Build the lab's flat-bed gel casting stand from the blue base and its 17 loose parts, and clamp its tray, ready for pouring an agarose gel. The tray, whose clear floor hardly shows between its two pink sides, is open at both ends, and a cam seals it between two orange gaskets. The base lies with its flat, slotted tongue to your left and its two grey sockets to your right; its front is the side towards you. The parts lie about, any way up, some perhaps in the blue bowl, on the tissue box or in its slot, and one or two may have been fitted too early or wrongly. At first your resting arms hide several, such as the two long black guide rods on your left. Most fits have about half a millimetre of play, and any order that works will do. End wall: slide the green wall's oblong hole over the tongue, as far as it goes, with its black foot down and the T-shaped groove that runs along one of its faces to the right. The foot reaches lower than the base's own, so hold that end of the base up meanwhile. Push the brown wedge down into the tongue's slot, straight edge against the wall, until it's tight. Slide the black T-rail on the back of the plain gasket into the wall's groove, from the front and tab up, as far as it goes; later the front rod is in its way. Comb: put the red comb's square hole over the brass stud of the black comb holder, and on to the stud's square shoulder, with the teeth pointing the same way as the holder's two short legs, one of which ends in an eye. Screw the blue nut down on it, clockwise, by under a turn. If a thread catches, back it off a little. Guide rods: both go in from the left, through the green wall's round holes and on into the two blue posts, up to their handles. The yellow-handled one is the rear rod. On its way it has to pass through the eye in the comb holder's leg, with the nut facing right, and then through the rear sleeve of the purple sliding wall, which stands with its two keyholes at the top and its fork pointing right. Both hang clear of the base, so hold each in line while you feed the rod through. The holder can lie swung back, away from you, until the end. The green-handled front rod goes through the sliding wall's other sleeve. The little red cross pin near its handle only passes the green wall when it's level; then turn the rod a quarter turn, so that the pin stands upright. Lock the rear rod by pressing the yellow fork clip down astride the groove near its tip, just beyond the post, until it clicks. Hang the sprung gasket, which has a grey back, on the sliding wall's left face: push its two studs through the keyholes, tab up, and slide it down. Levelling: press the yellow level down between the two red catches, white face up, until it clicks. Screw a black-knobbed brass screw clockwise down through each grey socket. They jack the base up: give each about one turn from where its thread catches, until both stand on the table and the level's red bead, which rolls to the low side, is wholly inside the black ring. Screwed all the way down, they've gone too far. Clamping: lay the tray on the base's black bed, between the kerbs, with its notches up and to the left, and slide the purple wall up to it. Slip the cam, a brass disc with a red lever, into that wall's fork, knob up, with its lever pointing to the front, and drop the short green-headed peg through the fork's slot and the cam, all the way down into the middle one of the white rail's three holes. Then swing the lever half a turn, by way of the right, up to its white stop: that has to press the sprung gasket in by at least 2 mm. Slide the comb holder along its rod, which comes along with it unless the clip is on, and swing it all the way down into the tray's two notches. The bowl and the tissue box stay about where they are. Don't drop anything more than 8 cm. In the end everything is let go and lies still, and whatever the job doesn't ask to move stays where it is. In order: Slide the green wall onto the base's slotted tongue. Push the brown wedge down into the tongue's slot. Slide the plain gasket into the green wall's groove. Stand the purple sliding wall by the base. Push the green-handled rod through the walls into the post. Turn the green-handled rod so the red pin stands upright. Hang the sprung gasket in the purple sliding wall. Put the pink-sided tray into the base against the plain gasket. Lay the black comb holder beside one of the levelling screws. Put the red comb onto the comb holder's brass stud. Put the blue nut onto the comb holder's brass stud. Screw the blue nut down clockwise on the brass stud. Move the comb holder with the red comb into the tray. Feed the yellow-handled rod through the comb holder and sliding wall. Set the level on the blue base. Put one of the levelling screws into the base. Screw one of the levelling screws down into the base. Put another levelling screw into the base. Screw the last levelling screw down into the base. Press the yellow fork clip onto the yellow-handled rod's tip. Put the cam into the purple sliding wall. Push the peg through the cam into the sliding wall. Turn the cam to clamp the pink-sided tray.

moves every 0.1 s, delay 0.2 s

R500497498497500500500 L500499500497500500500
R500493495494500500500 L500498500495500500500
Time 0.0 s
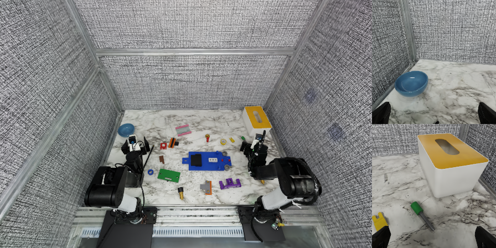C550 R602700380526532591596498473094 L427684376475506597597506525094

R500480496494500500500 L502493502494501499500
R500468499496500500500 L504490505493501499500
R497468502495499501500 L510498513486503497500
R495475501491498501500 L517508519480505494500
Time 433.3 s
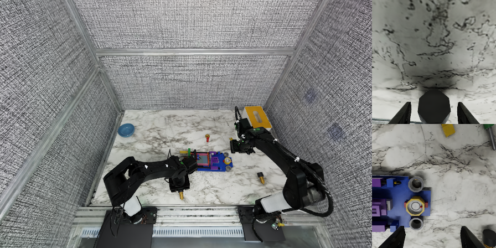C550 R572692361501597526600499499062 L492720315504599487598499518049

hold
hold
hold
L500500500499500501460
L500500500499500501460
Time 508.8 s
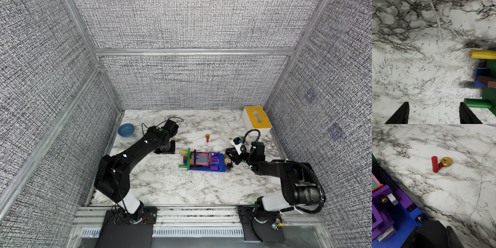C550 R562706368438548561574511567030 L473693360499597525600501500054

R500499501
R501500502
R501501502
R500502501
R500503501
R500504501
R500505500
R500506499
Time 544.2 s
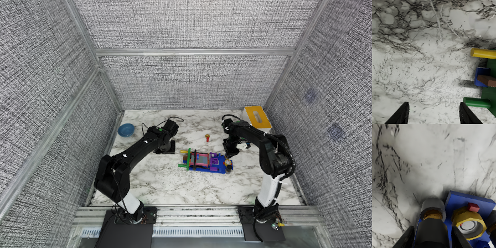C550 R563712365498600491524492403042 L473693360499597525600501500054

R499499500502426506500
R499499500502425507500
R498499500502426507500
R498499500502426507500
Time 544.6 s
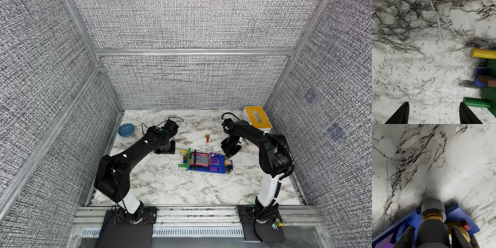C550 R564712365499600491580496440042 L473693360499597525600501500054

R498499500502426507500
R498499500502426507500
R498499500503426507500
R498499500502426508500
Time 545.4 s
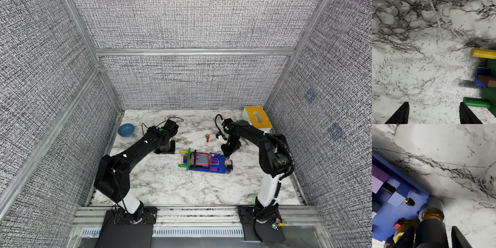C550 R564712365499600491571507570042 L473693360499597525600501500054

R498499500502441507500
R498499500501451507500
R498499500501469505500
R498499500501484504500
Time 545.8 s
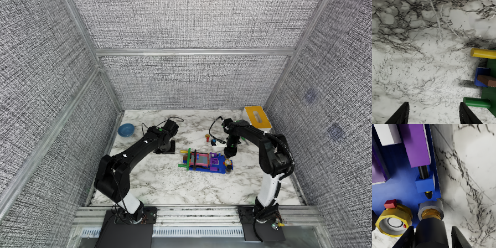C550 R564712365500600491518509598042 L473693360499597525600501500054

R497499500501493503500
R497499500501497503500
R497499500500499503500
R497499500500499503500
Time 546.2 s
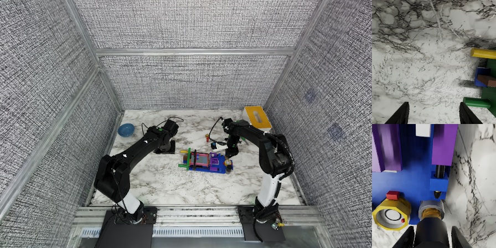C550 R564712365500600491504509600042 L473693360499597525600501500054

R497499500500500503500
R497499500500501503500
R497499500
R498499500
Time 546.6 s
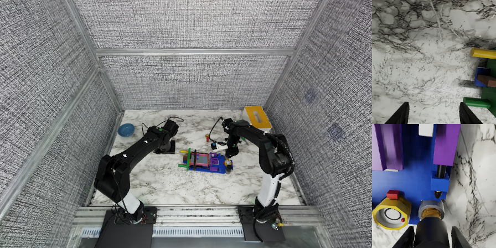C550 R564712365499600491503509600042 L473693360499597525600501500054

hold
hold
hold
hold
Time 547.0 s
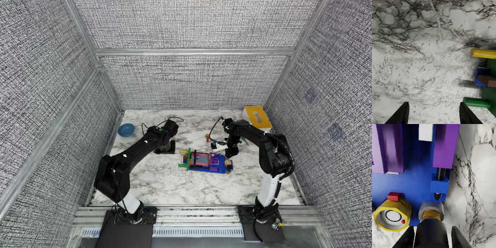C550 R564712365497600491503509600042 L473693360499597525600501500054

hold
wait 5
R500499500501500500460
R500500500501500500460
R500500500501500500471
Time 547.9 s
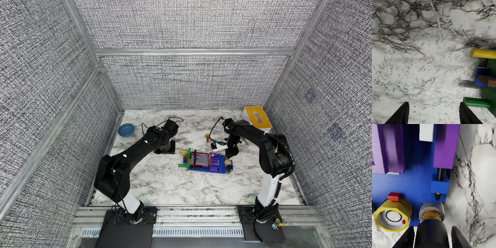C550 R564712365497600491503509600030 L473693360499597525600501500054

R500500500500500500471
R500500500500500500471
R500501500499514498490
R500501500499529497490
R499501500499547496490
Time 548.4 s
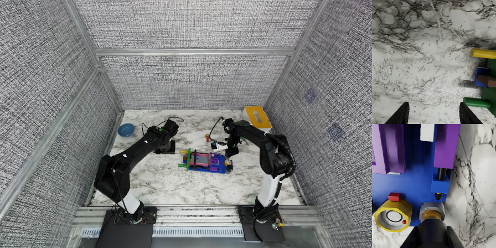C550 R564712365497600492506509599030 L473693360499597525600501500054

R499501500498559495490
R498501500499566494490
R498501500499569494490
R498501500500570494490
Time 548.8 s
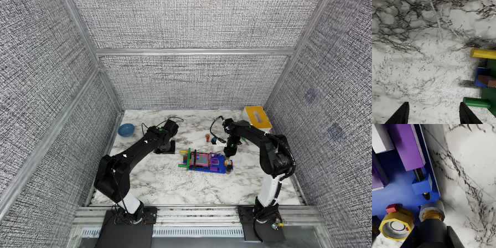C550 R564712365497600492552509585030 L473693360499597525600501500054

R498501501500570494490
R498501501501569494490
R498501501501568494490
R499501501501568494490
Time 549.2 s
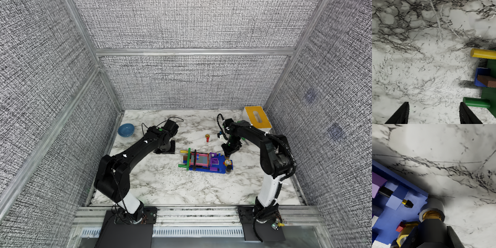C550 R564712364497600492594505533030 L473693360499597525600501500054

R498501501501568494490
R498501501501568495490
R499501501501568494490
R499501501502568495490
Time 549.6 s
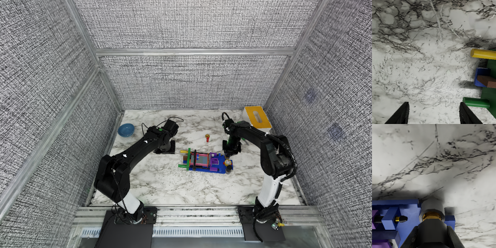C550 R564712364497600493595500468030 L473693360499597525600501500054

R499501501502568494490
R500501501502568495490
R500501502501567495490
R500502502501560495490
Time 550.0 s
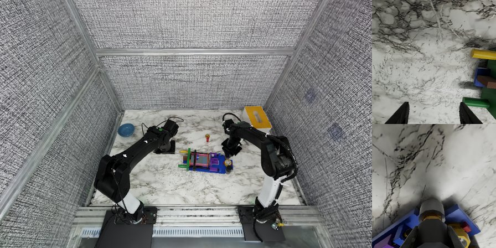C550 R563712364497600494555496416030 L473693360499597525600501500054

R501502502501553495490
R501502501502534496490
R501502501502518496490
R501502501502508496490
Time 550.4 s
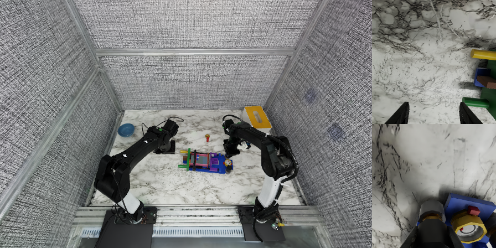C550 R563712364497600495505495400030 L473693360499597525600501500054

R501502501501503496490
R501502501501501496514
R501502501501500497513
R501501501501500497512
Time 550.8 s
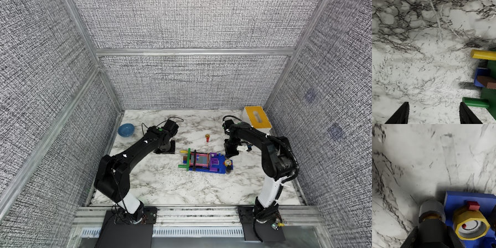C550 R563712364498600495497495400030 L473693360499597525600501500054

R502501501
R502501500
hold
hold
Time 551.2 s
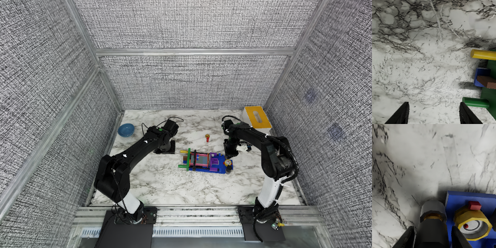C550 R563712364500600497497497400042 L473693360499597525600501500054

hold
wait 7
R499500500500485500500
R499499501500470501500
R498499501500450501500
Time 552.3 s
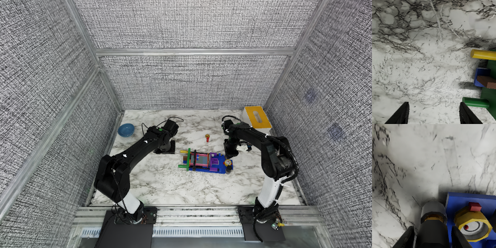C550 R564712364500600497499497400042 L473693360499597525600501500054

R498499501500437501500
R498499501500426502500
R498499501500420502500
R498499501501418502500
